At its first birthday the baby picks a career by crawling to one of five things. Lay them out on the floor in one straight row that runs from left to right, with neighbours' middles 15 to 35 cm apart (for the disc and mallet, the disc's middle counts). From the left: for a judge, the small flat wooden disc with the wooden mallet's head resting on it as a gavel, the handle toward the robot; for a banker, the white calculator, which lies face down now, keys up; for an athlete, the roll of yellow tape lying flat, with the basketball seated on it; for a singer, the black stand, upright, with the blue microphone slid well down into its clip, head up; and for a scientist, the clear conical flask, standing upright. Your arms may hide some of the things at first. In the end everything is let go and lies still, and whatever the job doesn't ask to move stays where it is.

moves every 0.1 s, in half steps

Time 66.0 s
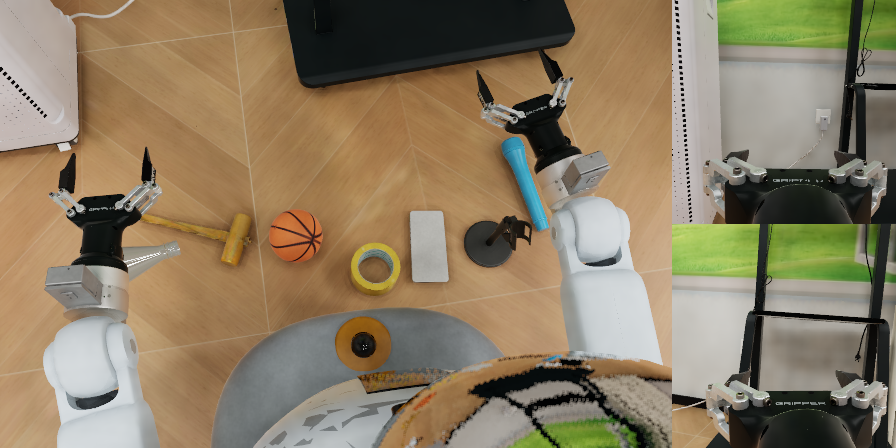C572 R571688383468496595595491531102e598692221 L423682342493510599600498508102e453687180

R514518483494496495500 L487524491496498500500
R526534464487492489500 L474548481492498499500
R546556444478488480500 L459578470486496497500e471474471
R553562435474484475500 L449592465482494496500e463470470
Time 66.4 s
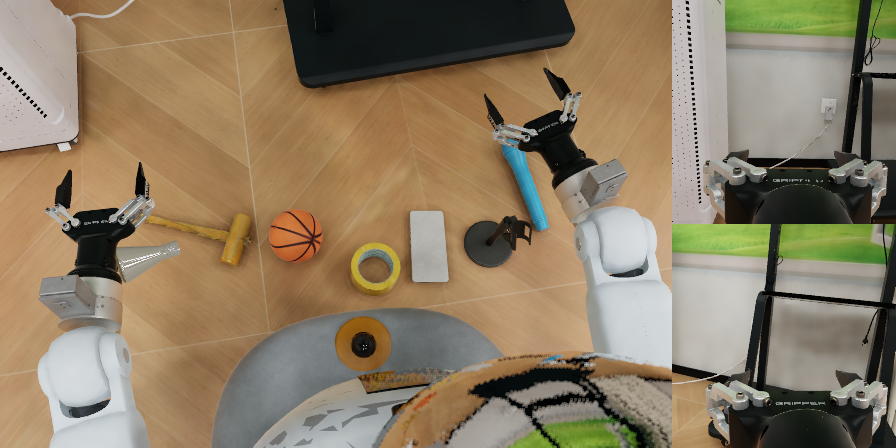C572 R576696376461509592591487539102e607688216 L418692339491515598599497510102e451684177

R559570427469480471500 L446604461476492496500
R559574425463478468500 L446606461475490494500
R559574425463478466500 L444604460472490495500
R557572427465476466500 L443604462472490495500e470486495
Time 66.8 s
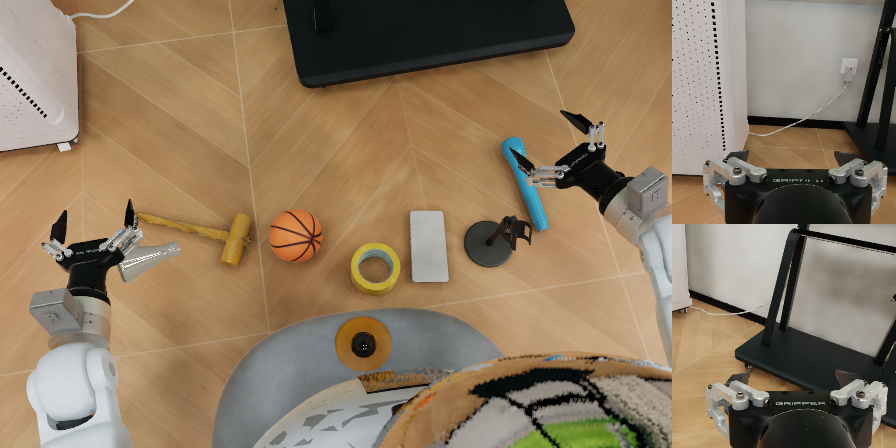C572 R586711361453540579579481558102e625675211 L408713331486533593599495516102e447681175

R555576427463476468500 L441602462474490495500e468488499
R559578429461478466500 L445606463474492495500
R559582429461476466500 L445608463473492493500
R557582429463476466500 L443604464475490494500
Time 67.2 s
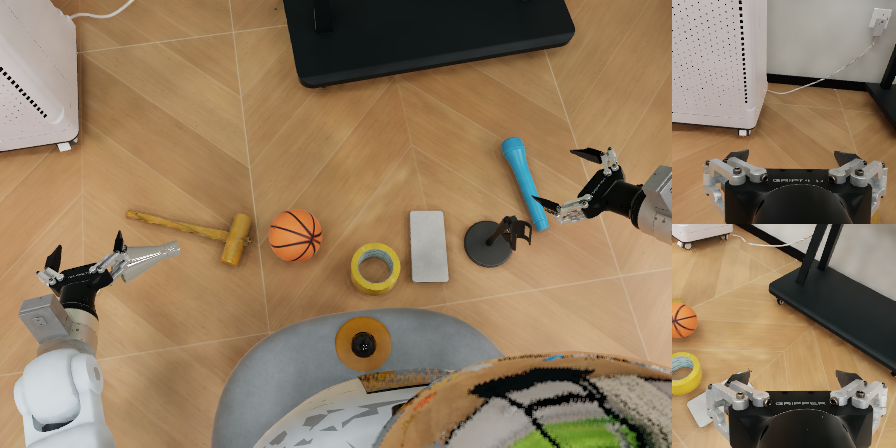C572 R597727347454569556563482575102e639660215 L397734324483550585597495523102e442681176

R555586429463476466500 L441600466474490495500
R549586428461476468500 L443604466475490494500
R547588434463478468500 L445602471475490494500
R544588442465478468500 L447606471475490494500
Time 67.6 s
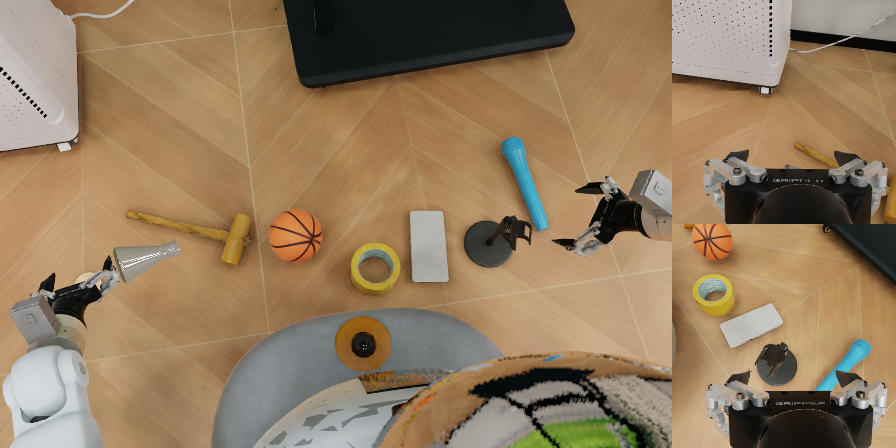C572 R606745332465589528547491588102e648650226 L386754317480565573595496530102e437682182

R533588449468480475500 L446606473474492495500
R528582463476484480500 L446608473474492495500e455504546
R516566475485490487500 L446606477474490495500e453504554
R506550484491496493500 L448608479475490494500
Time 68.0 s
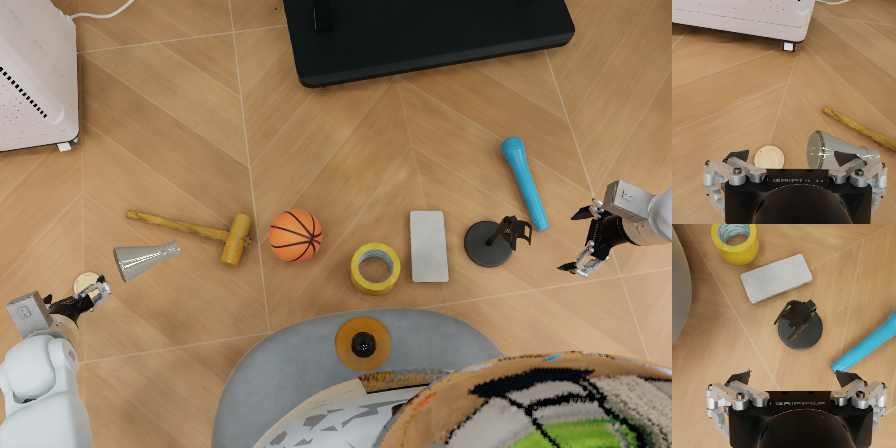C572 R611759325475596511537499593102e648651235 L376775312478578559593498537102e430684191

R501528492 L455602488478494494500
R500510498 L459594492482494496500
L468574499490496499500
L478558504
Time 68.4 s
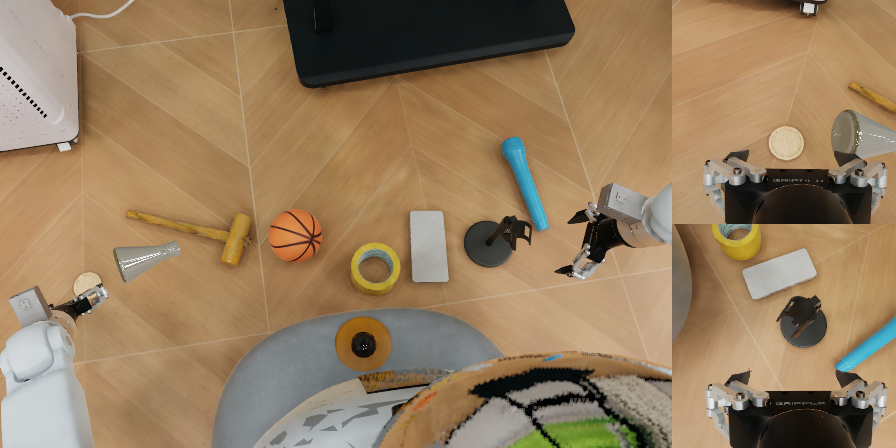C572 R611761324476597509537500593102e648652236 L369791312478583551592499540102e426686203

L486532499e484496525
L492512495e485494509
L496500498
hold
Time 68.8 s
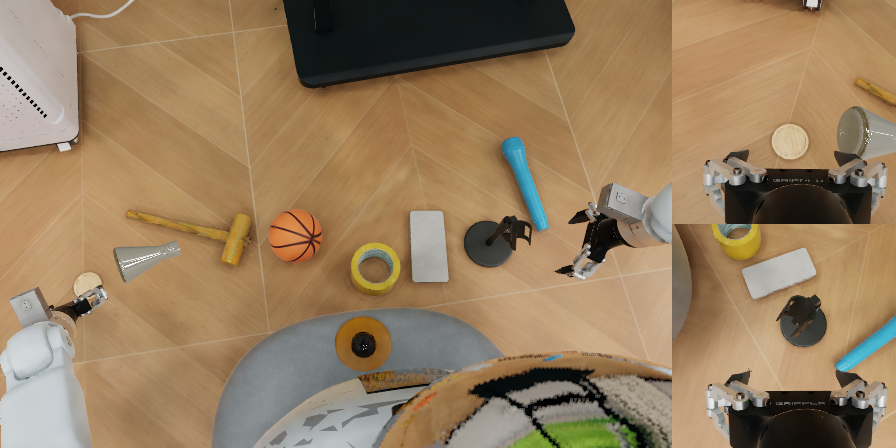C572 R611762324476597509537500593102e648652236 L368794312478583551592500540102e424686206

hold
L497524508498500500491
L492546515498500500491
L494562525498500500486
L489572527498500500491
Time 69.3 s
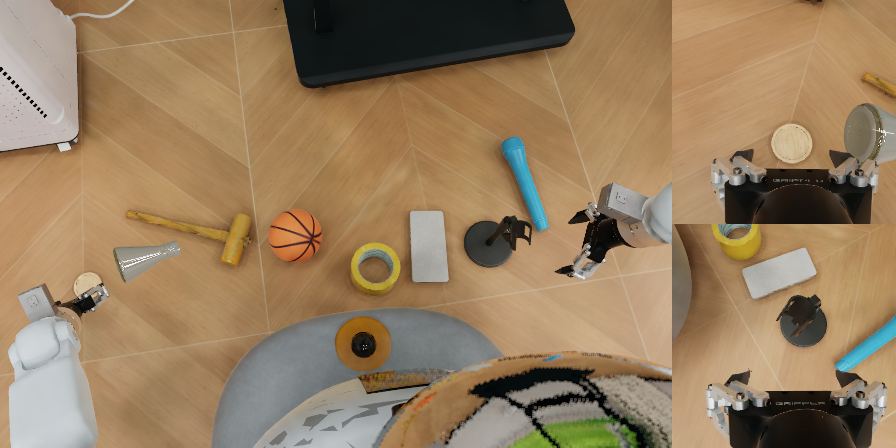C572 R611762324476597509537500593102e648652236 L366803316478584550592500540090e424688215

L491562527498500498494
L488550521
L491530513
L495520508
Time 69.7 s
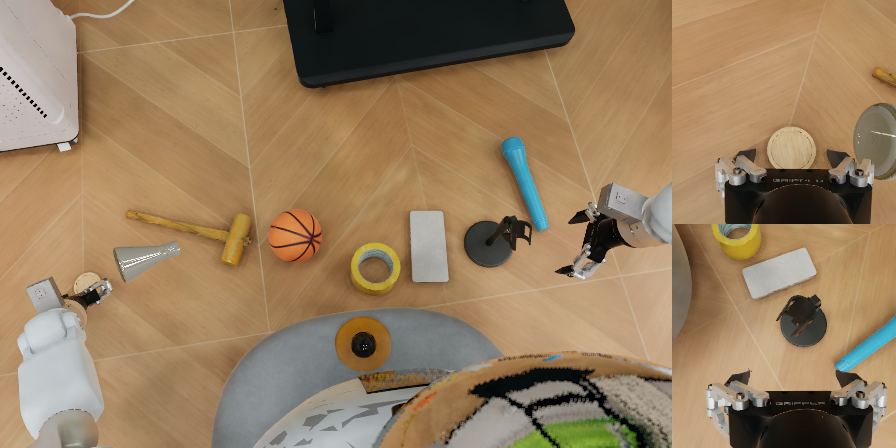C572 R611762324476597509537500593102e648652236 L364811320478584550592500540086e424688228

L498512502500500500460
L500506502500500500460
L500504500500500500460
L502502500500500500460
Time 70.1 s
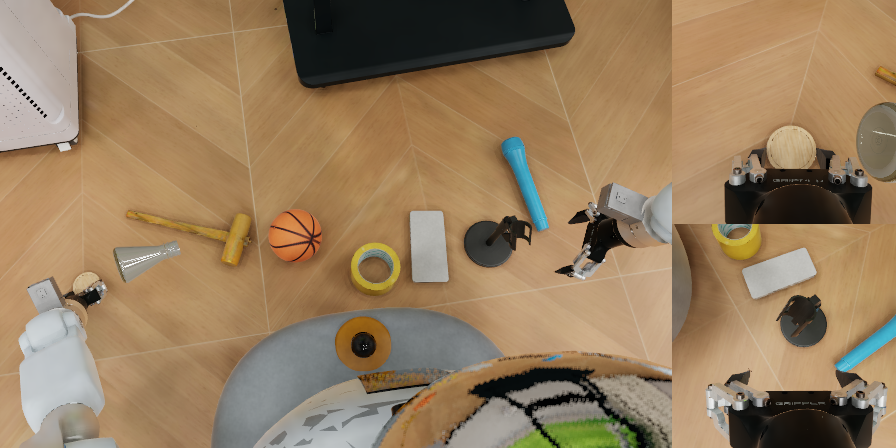C572 R611762324476597509537500593102e648652236 L364812320478584550592500540061e425688231

L502502498500500500460
L502502500500500500460
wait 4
L504482498
L506460499
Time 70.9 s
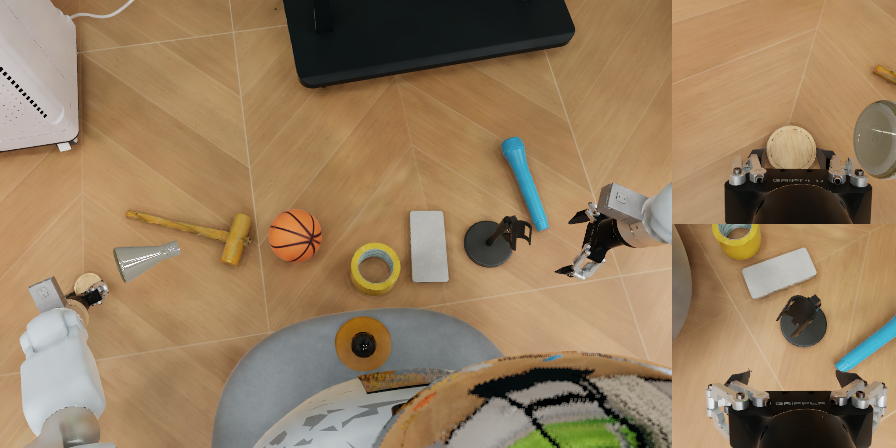C572 R611762324476597509537500593102e648652236 L365811320479585549592500540061e425688227

L512426501
L518402504
L546398502
L568402501
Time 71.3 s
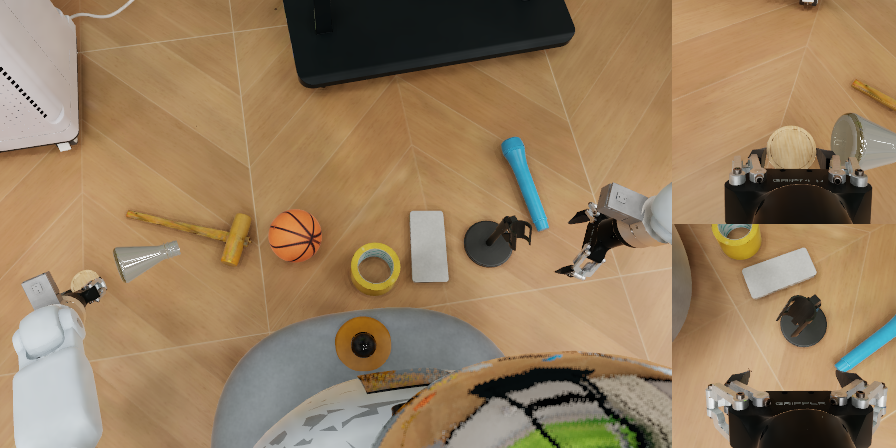C572 R611762324476597509537500593102e648652236 L372795318478585548591501541061e426688211

L597424495
L611444493
L622478488e540502444
L620500488e534500457
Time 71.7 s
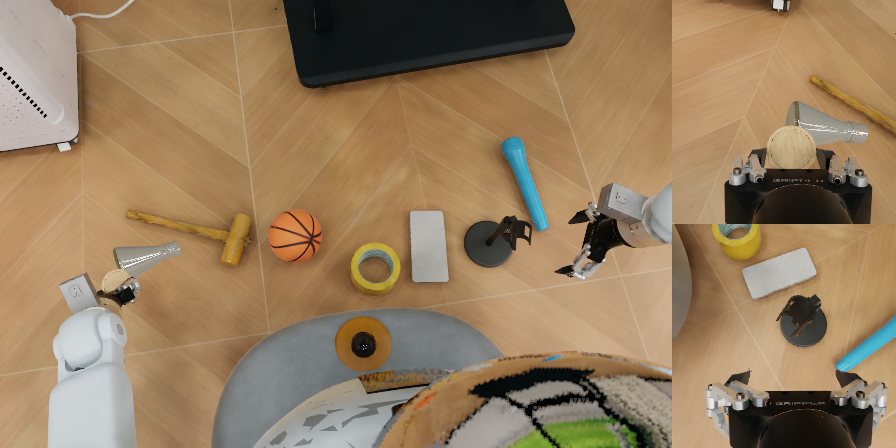C572 R611762324476597509537500593102e648652236 L393788315477584549591501541061e435689198

L608530486
L597548489
L563558490
L545566490
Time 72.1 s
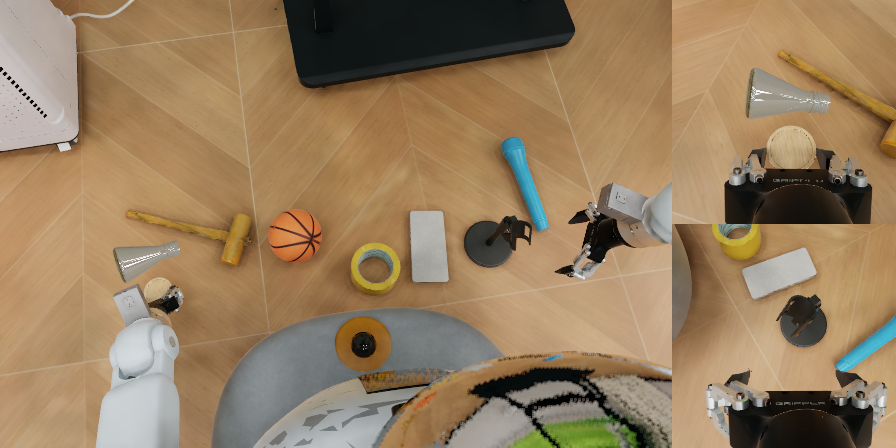C572 R611762324476597509537500593102e648652236 L409796313478584550592500540061e442691196

L523556494e498506520
L514544497e490504519
L500520500
L498506502
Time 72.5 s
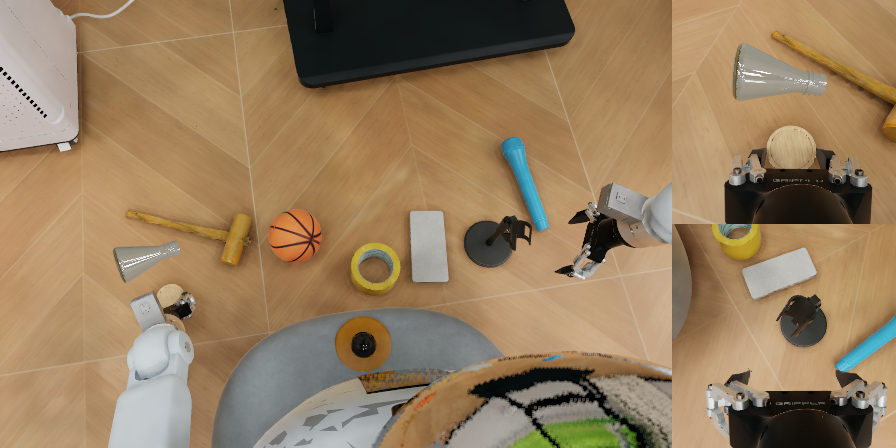C572 R611762324476597509537500593102e648652236 L413805311478584550592500540061e442692199

L496496504
L496496504
L496496504
L496496504
L496496504
L498498504
hold
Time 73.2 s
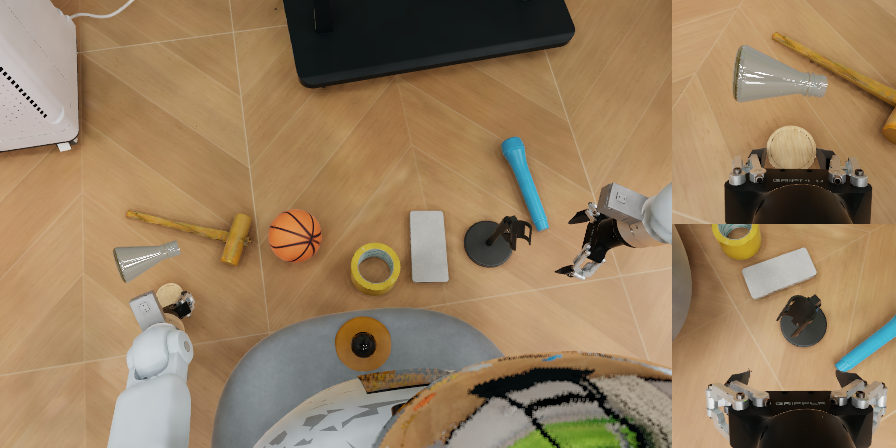C572 R611762324476597509537500593102e648652236 L413805312478584550592500540061e442692199

hold
hold
hold
L500510500
L500520500
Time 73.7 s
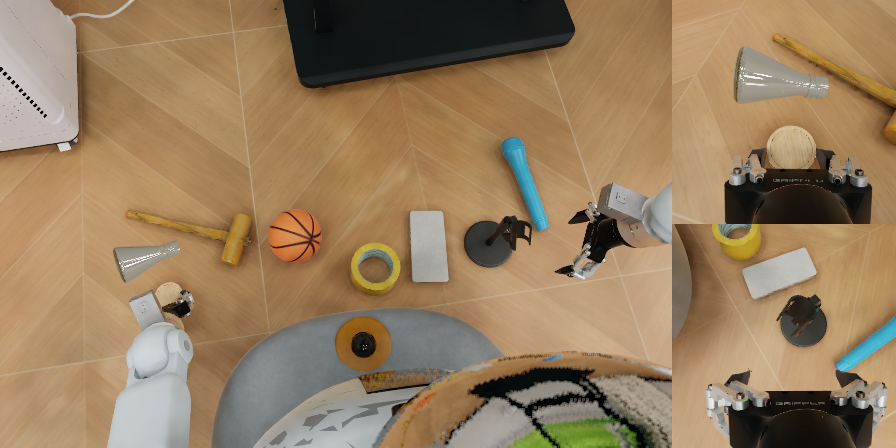C572 R611762324476597509537500593102e648652236 L412805312478584550592500540061e442692200

L502530498
L504534496
L502528496
L502522496
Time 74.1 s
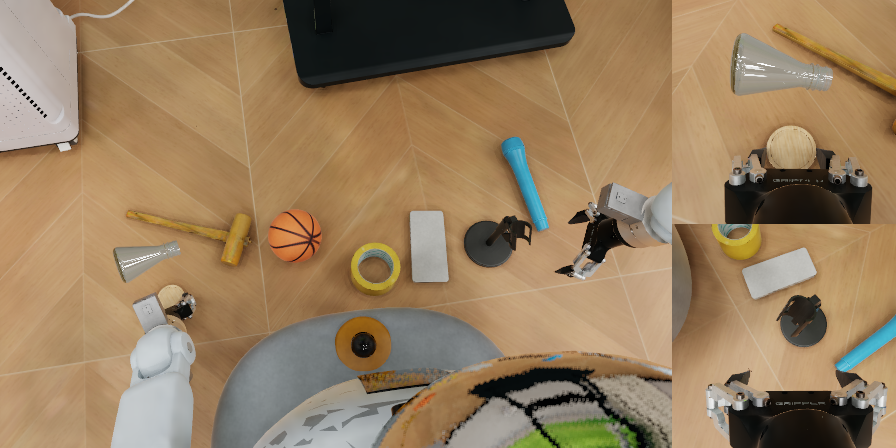C572 R611762324476597509537500593102e648652236 L412811312478584550592500540061e442693202

L504514498498500498522
L506508499498500498522
L504504500500500500519
L504504498500500500506e492498501
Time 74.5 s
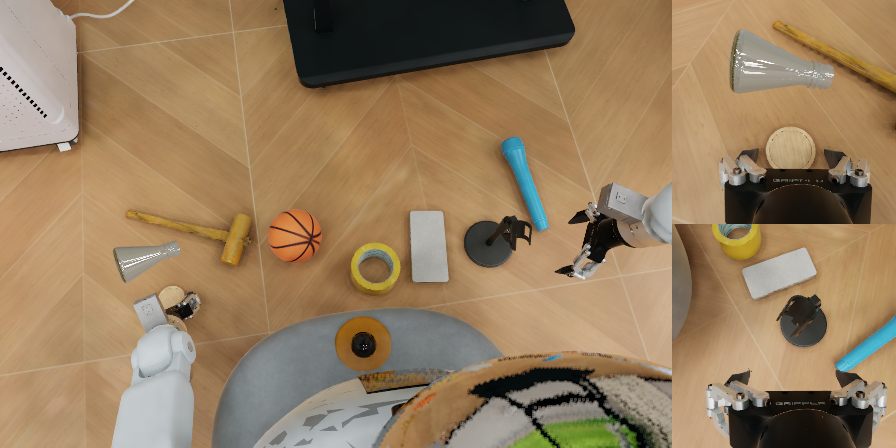C572 R611762324476597509537500593102e648652236 L413812312478584550591500541081e443694203

L504504498e492498501
hold
hold
hold
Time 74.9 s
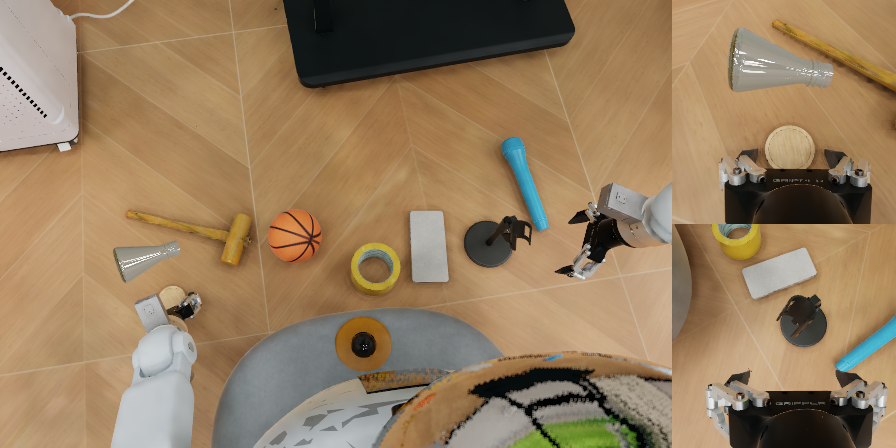C572 R611762324476597509537500593102e648652236 L413812312478584550592500540081e442693203

hold
L505482490
L510464479
L511446473500508502500
L511436473500514504500
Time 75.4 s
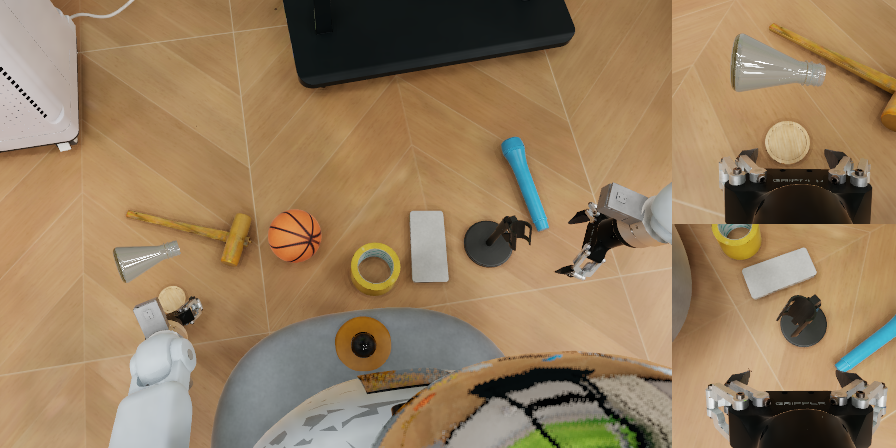C572 R611762324476597509537500593102e648652236 L415805308479584550593501537081e439690196

L503434486499528508495
L502440498499538512495
L495452510496546516492
L496462516496550516494
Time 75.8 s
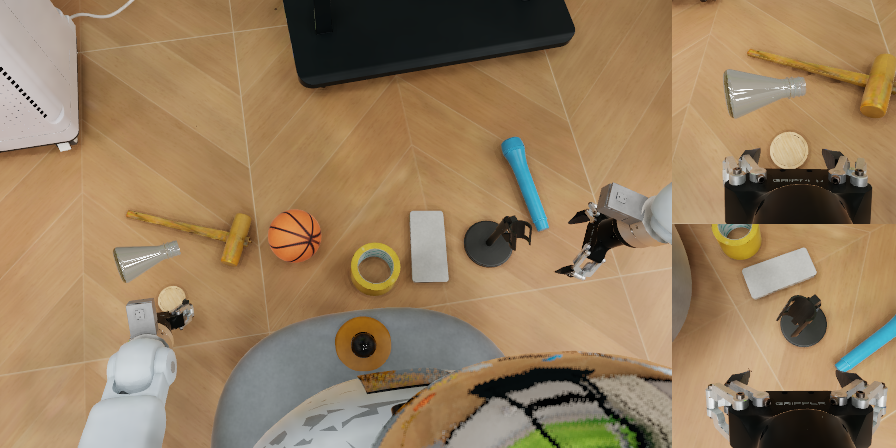C572 R611762324476597509537500593102e648652236 L414794308486584553599510510075e427682192

L492468523496552516492
L489470529496554516494
L487472533496554518492e417452546
L485478533496552518495
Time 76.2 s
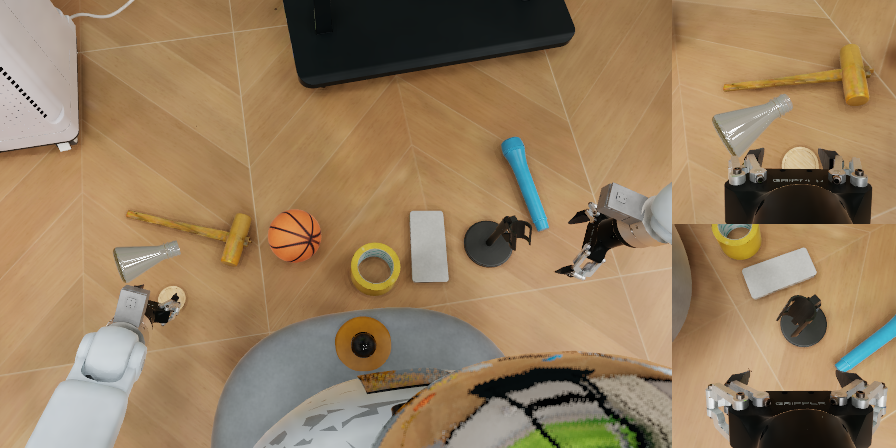C572 R611762324476597509537500593102e648652236 L412788314497584554594521473066e411673198

L485484533494552518494
L485486533494552518500
L482488536496552518500
L482492536496552516500
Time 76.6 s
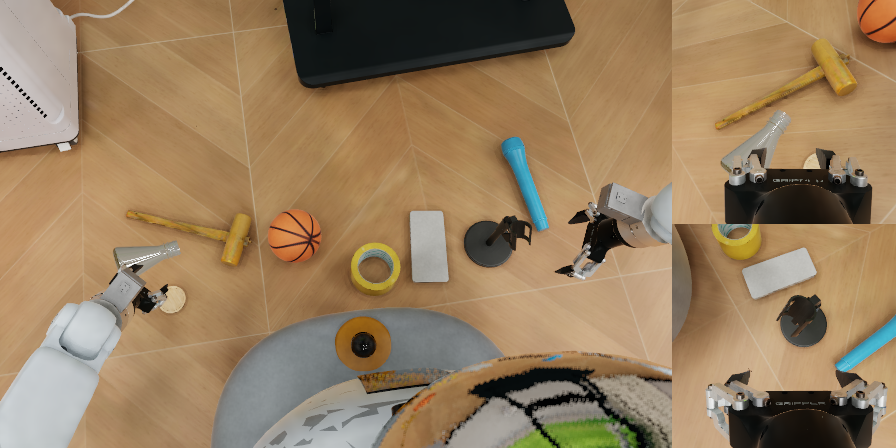C572 R611762324476597509537500593102e648652236 L410786320505586551577529443061e402667208

L482498538494550516500
L478500540496550518500
L484508541496548516500
L485516535494544516500
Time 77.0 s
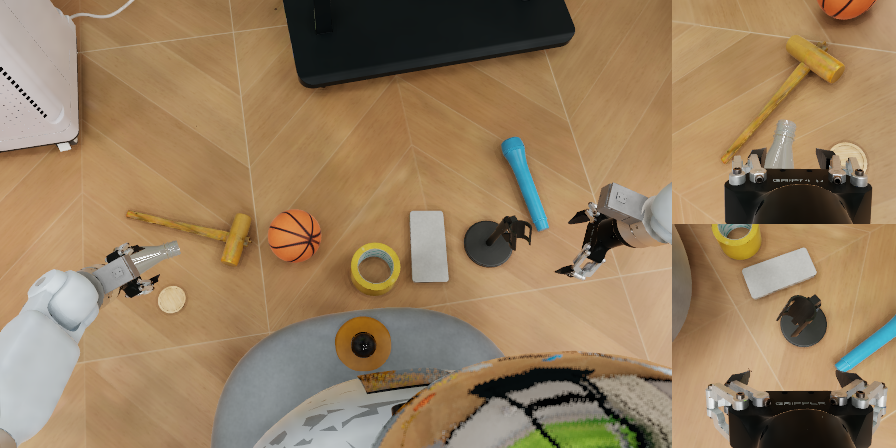C572 R611762324476597509537500593102e648652236 L407787328514589544543534417061e399665221

L491520531497532512500
L495522528499524508500
L497516512498512504500
L496506504
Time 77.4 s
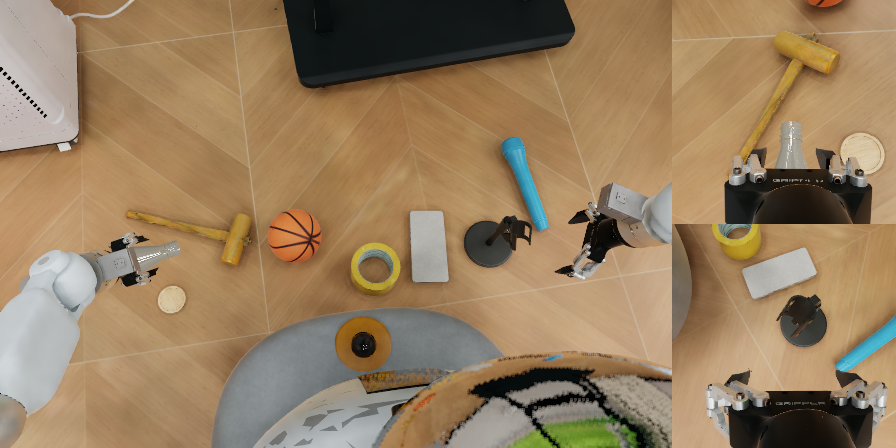C572 R611762324476597509537500593102e648652236 L406790332516590541529535411061e400667229

hold
hold
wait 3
L503518506
L507538515
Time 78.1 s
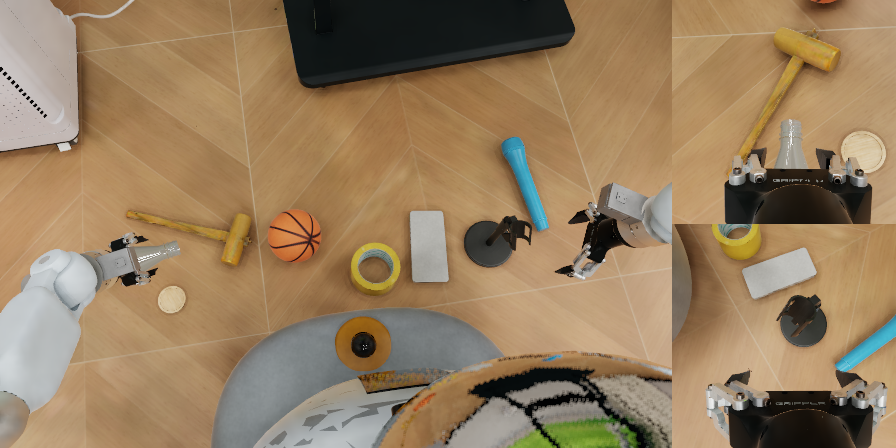C572 R611762324476597509537500593102e648652236 L406792333516590540529535411061e402669231

L512556521
L508564525
L504560524
L502554522
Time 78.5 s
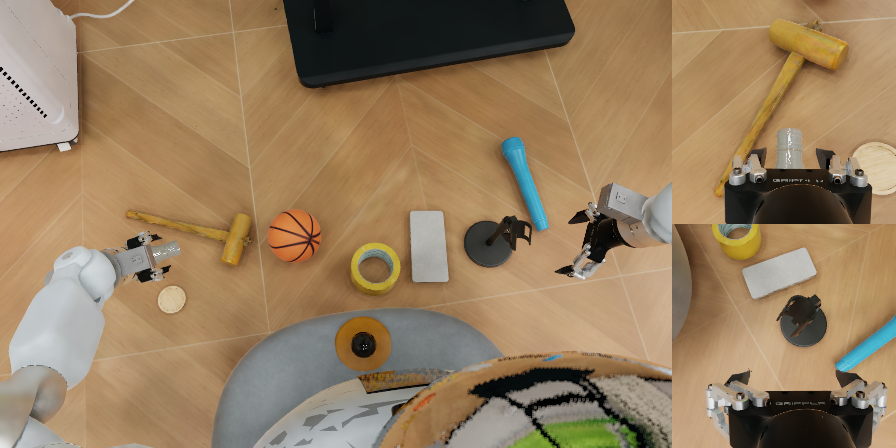C572 R611762324476597509537500593102e648652236 L409804338516590540529535411061e410676239

L498538518
L499528512
L495516506502500500460
L498508502500500500460
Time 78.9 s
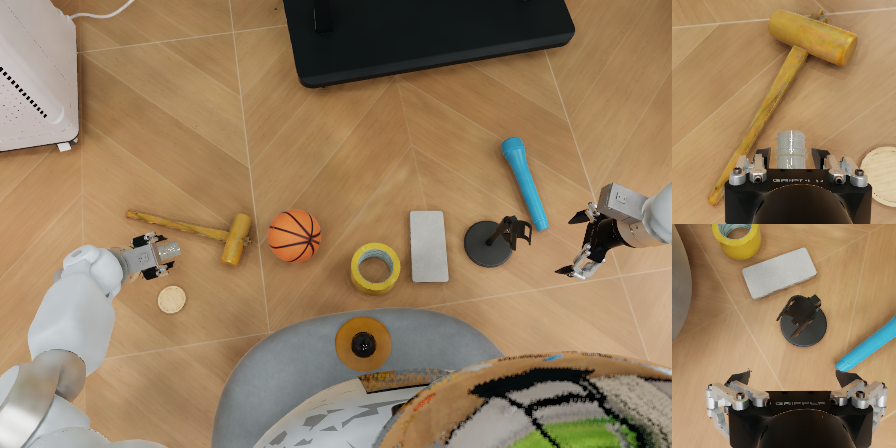C572 R611762324476597509537500593102e648652236 L410809340516590541529535411045e414678245

L496502500500500502460
L500500502500500500462
L502500502500500500462
L502500502500500500462
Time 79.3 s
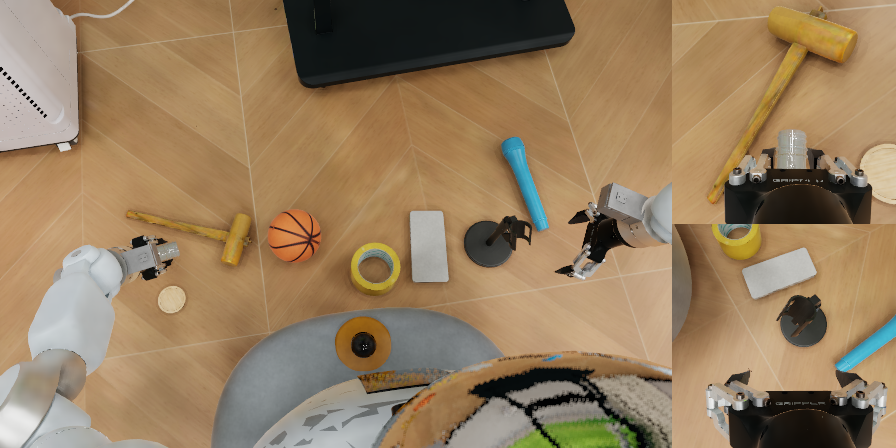C572 R611762324476597509537500593102e647653236 L409809340516590540529535411039e414678244

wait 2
R485496505499502506500 L502478500
R469494509499504510500 L504456500
R458490514499506514494 L516426504505504494490
R456488516498508516494 L532408505507506491490
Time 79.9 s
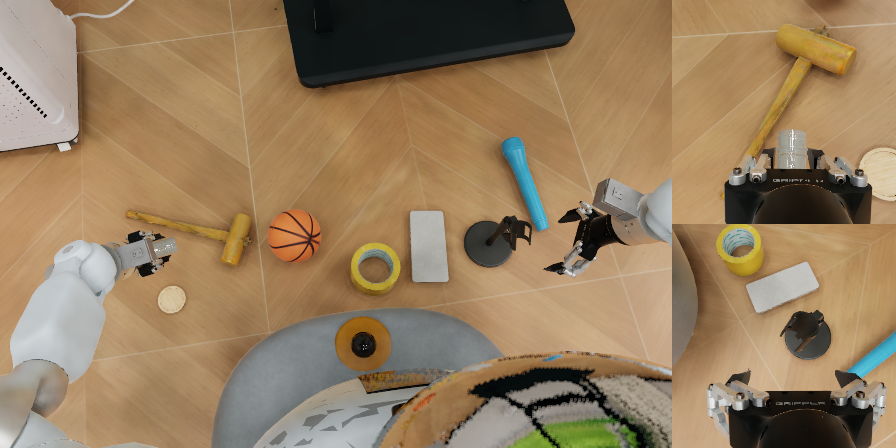C572 R605761325469595509539504592100e646655236 L411799340518589541529535411039e408674239

R450488519496510520490 L556400505507508487490
R442486520496510522493 L576398507510510483490
R440484522498512524491 L598408509510512481490
R438484522495512526494 L604416506510512479490
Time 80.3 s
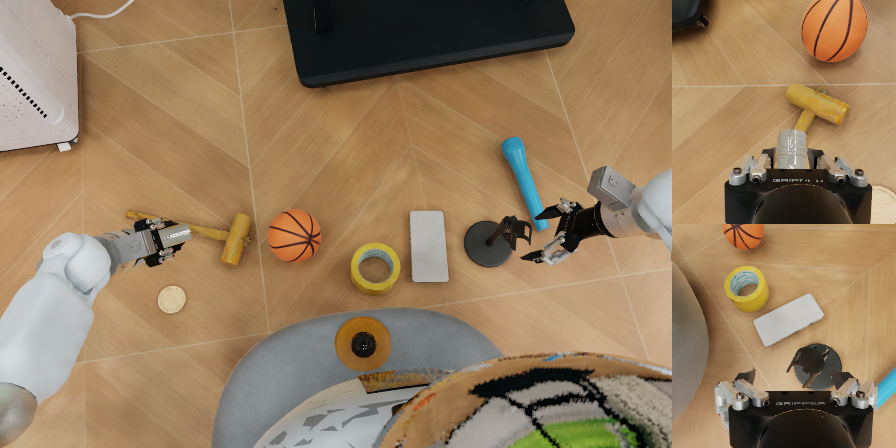C572 R593758328455589509545514588089e642661237 L426780342531584545528537411039e401668231

R438488522495514528491 L614426507512512477490
R437486524495514528494 L614434505512512479490
R436488522495514528492 L620442506510512479490
R435488524495514528494 L624444508512512479490e517522488
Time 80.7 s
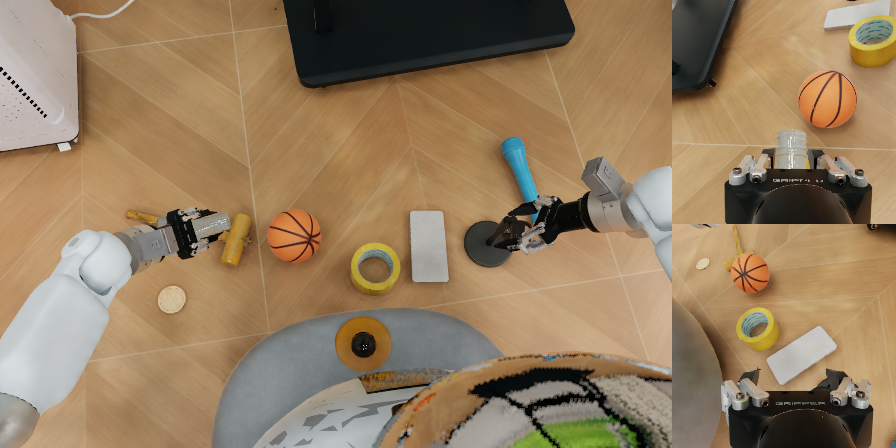C572 R580756332439579510549527583080e637668239 L449767343546575548526540412039e401668228

R436488522495514530493 L626450510512512477490e525530490
R436490522495514528495 L628456506510512477490
R436492522495514528495 L624462508510510479490
R436492522495514528500 L626464508510510479490
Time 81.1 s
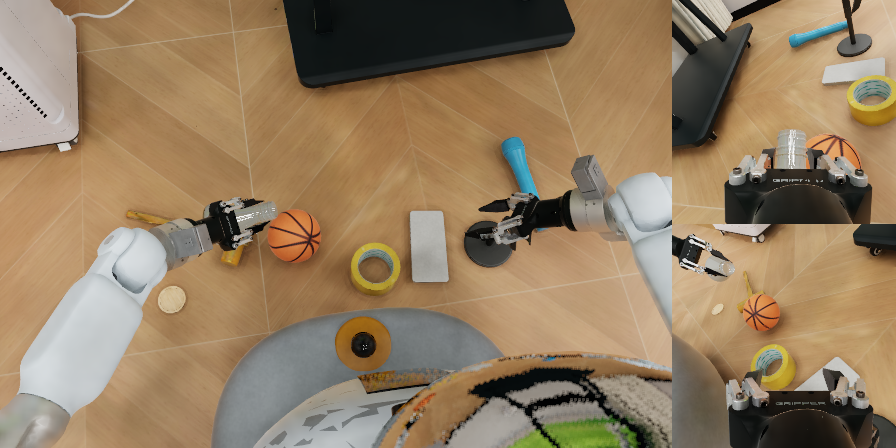C572 R566754336426566514550540577073e629676239 L474759345561563549526542413039e407675228

R438494522495514528500 L630470505510512477490
R438494522495514528500 L630474507510512477490
R440496520495512526500e467524509 L626482508510510479490
R444498519496510522500e471522509 L626486508510510479490
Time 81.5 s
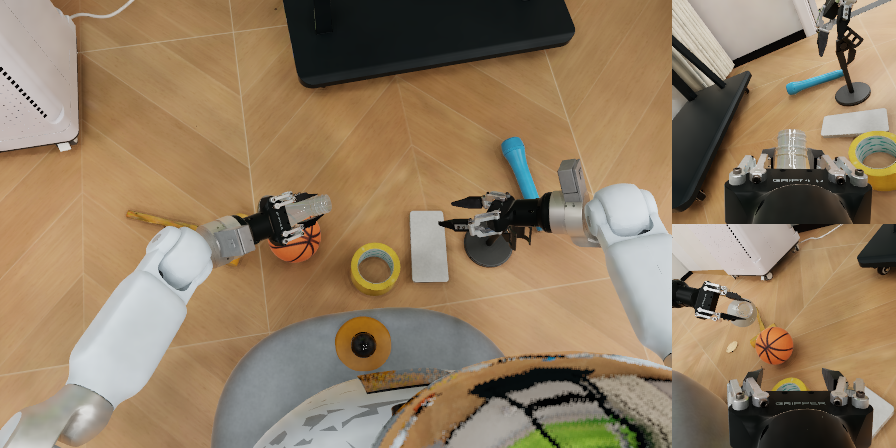C572 R554752340416551519548552571073e622682240 L500754346574548547526545414039e416682231

R448504517496510518500 L624498508510510481490
R446504517498510518500 L620506510510510481490
R458504514499506514500 L602522508506508484490e574540525
R471504513499504510500 L584534506503504490490e572534525
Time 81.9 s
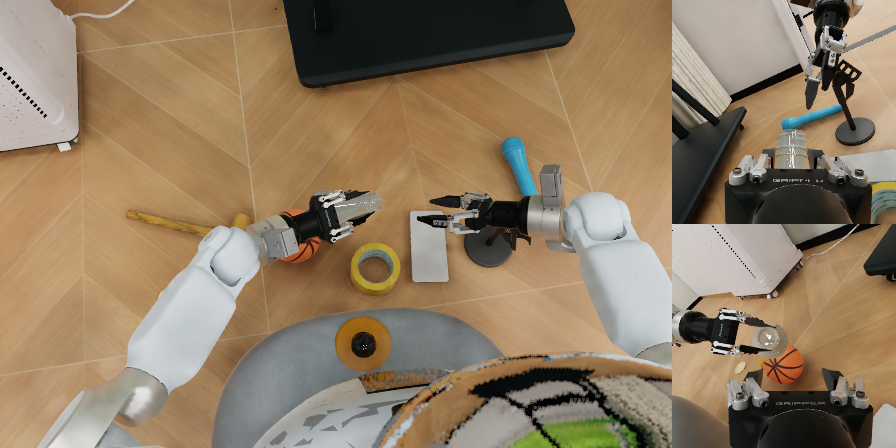C572 R544753343412542523546558568073e615686242 L524755347582536545526547415039e429690237

R475502512499504508500 L552536505
R473504507499504508500 L532532503
R483502504 L512520503
R496500504 L504506502
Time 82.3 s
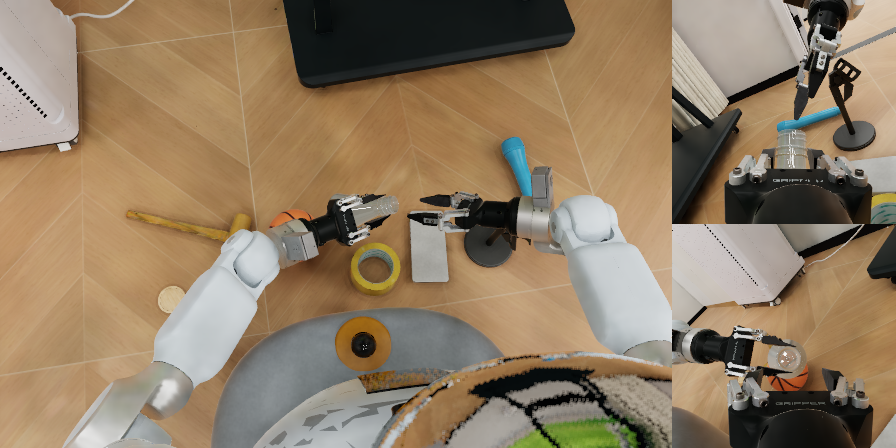C572 R540754344411539524544560567073e612688243 L530760348582535545526546415039e436693239

hold
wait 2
R483506504
R465512505498500500500
R445518505
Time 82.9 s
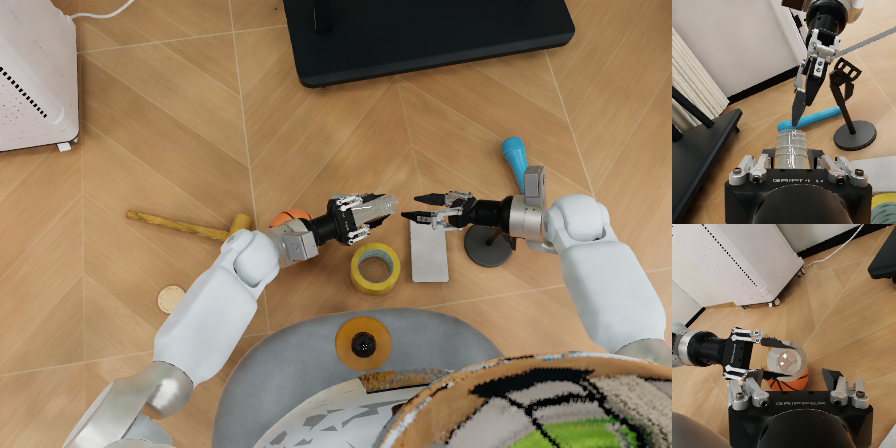C572 R536755345411539524545560566073e610689244 L530760348582535545526547416039e436692239

R443522509
R453518509
R465512509
R482508504500500500460
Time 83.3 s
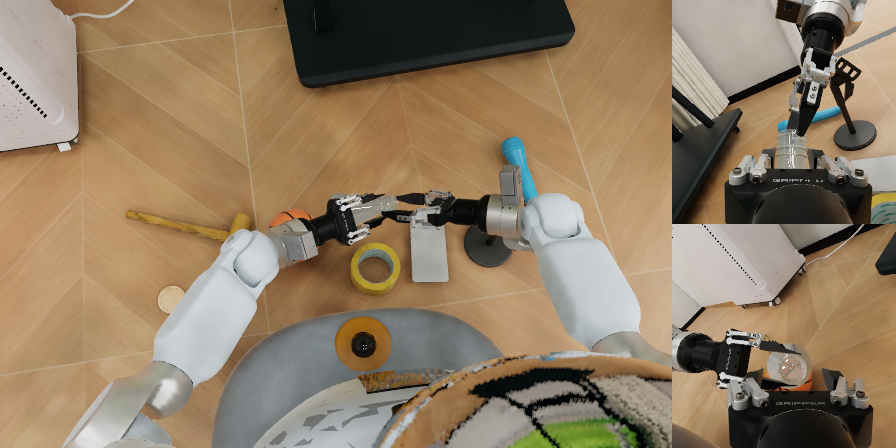C572 R528758347411539524544561566068e605691246 L530760348582535545526547416039e436692239

R490504501500500502460
R496504500500500500460
R498502500500500500460
R498500500500500500463
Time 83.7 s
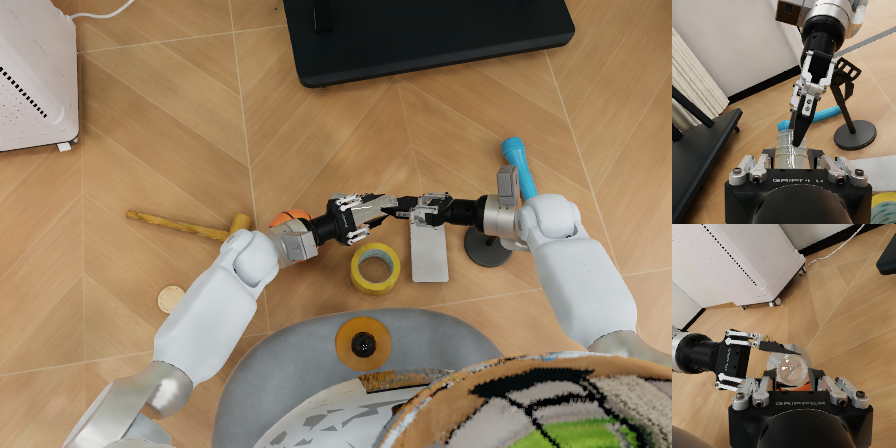C572 R527759347411539524544561566039e604691247 L530760348582535545526547416039e436692239

R498500500500500500463
R498500500500500500463 L502500500502500498517
L502500500502500498517
L502500500500500500515
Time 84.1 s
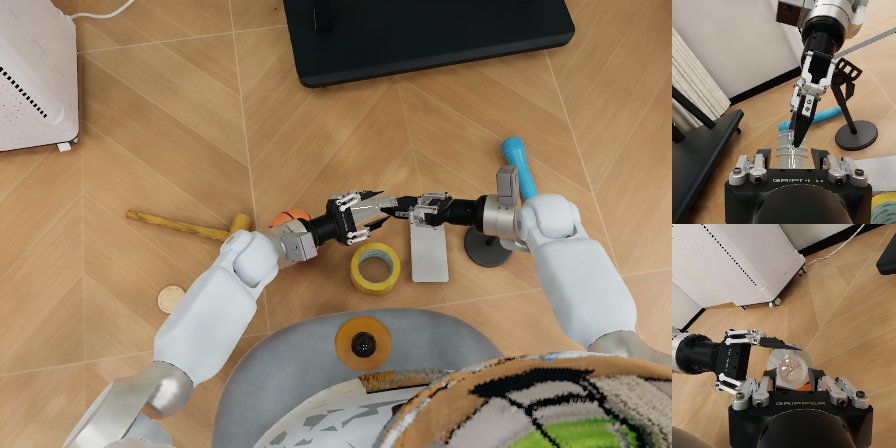C572 R527759347411539524544561566039e604691247 L530760348582534545527547416052e436693239

L502500498500500500506
hold
hold
hold
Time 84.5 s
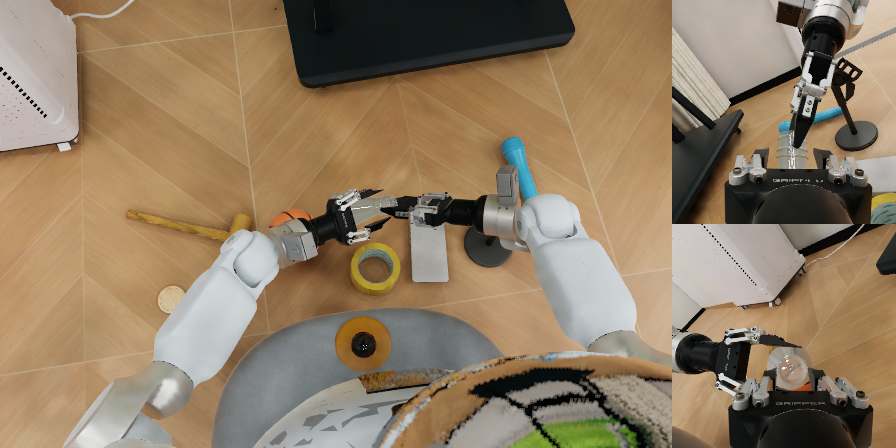C572 R527759347411539524544561566039e604691247 L530760348582534545527547416055e436693239

hold
L500502500500500500517
L500502500498500500517
L500502500498500500513
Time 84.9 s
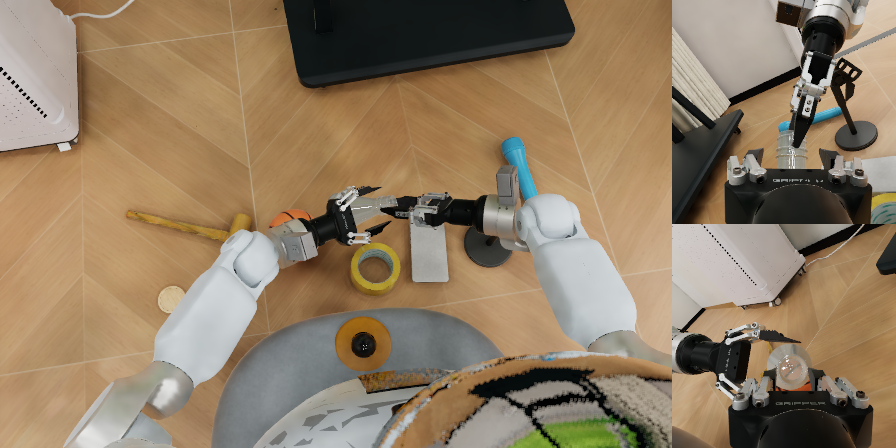C572 R527759347411539524544561566039e604691247 L530760348582534545526547416070e436693239

hold
hold
hold
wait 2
L481490490
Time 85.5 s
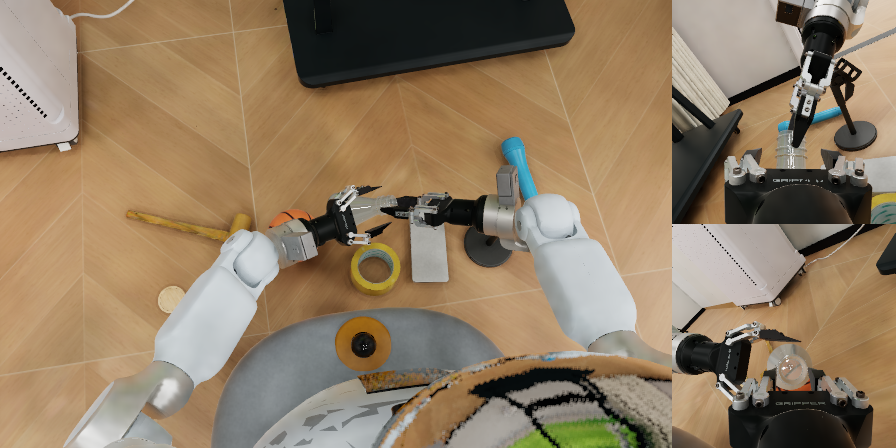C572 R527759347411539524544561566039e604691247 L530760348583534545527547416073e435692239

L460482480
R516500520500500496490 L433474469500502504500
R534500541499500492490 L421466464497502508500
R565500559500500484490 L406460473494504520507
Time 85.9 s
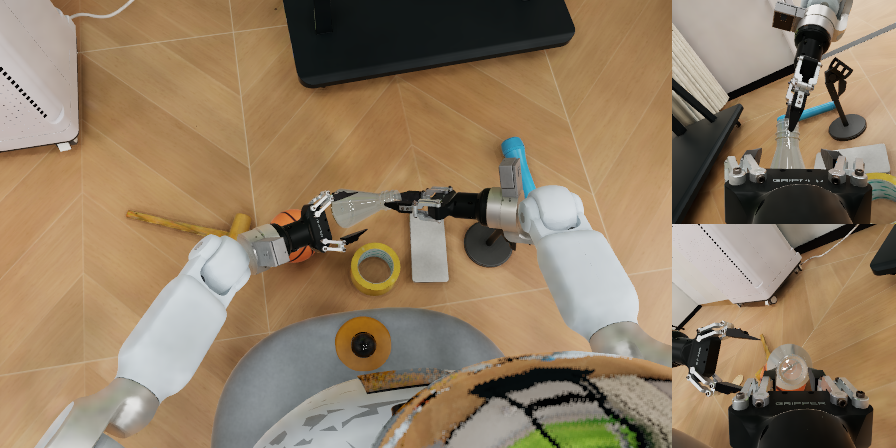C572 R531759351413542524547560565039e606690250 L515756342581540543523546414074e424687233

R586500563500500478490 L399458480491506527507
R607500553501500474490 L392462498489508535512
R616502543499500472490 L389472505486510541508
R624504530499502470490 L386482515486510545512
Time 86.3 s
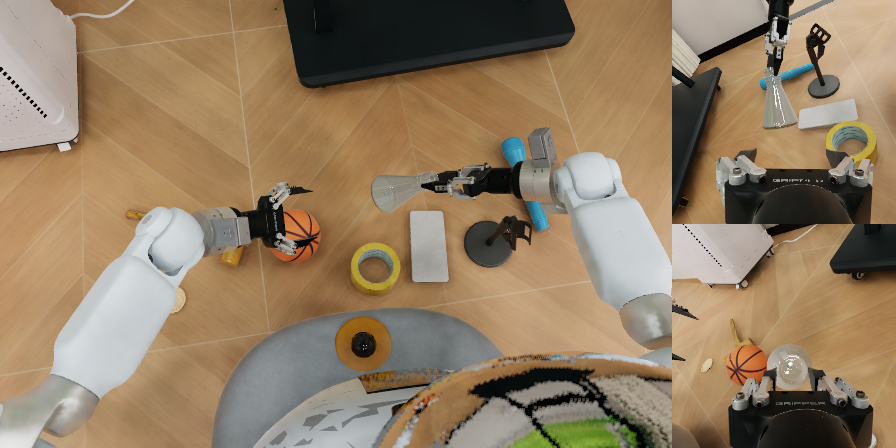C572 R552760360422558523557551565039e613684258 L492752340569564533507539408086e410677234

R624504524499502470490 L384496517485510547508
R627504516499500470490 L384508517485510547511
R625504514499500472490 L384516517483510547507
R628506506499502472490 L382524519483508549507e500480558
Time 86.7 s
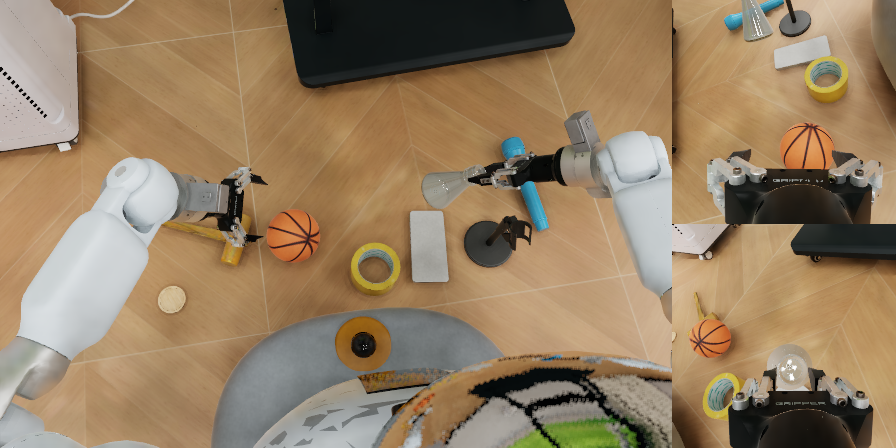C572 R576761363435573523566539564039e623677260 L468754343545587519489527404098e405670245

R628510502497502470490e550456505 L381530521483508549500e508484563
R629512498497502470490e548456505 L394538520484508545500
R627510496499500470490 L394548520482508544500
R628516488499500470490 L408556515484506539500
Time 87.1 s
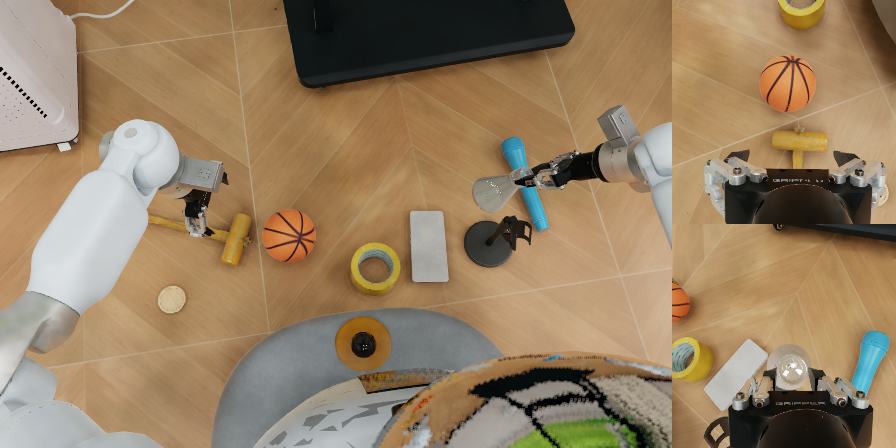C572 R601764362452585522573525563039e631670260 L446763347515599507477510403101e408667257

R626516486497500470490 L422560515487506533500
R625520480497502470490 L441556504490504523500
R623522476499502470490 L460548502493502513500
R614530463499502472490 L476526502497500506500
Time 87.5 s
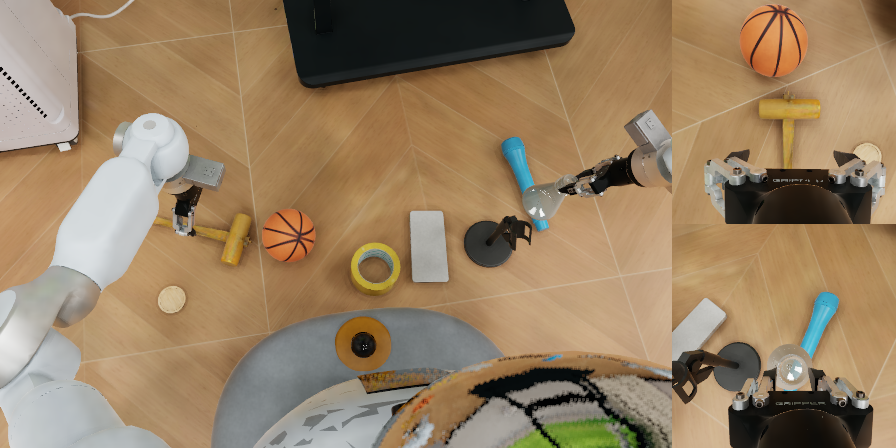C572 R624768359471593522577509563039e636665258 L436773348501600500474500403101e413668264

R605536454497500474490 L490510501e497488512
R583538450496500482490 Le493486509
R567538450497500486490 L494500499
R548532456499502492490 L496500498
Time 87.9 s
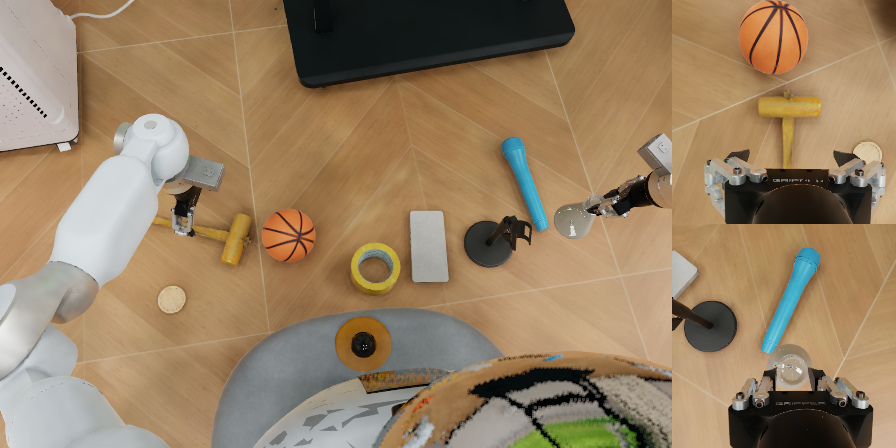C572 R639775350482596520578501563039e638663254 L436773348501600500474500403101e413666266

R534524465
R520510484
R513502493
R506498501
